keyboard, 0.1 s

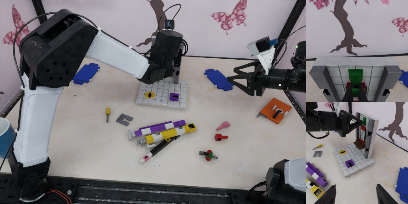R 265 350 497, -76 31 56, 59 0 80, 59. L 63 353 659, 12 18 98, 99 1 -13, 10. Camera 543, 2 69 72, 100 -3 0

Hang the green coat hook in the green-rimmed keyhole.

L> x2
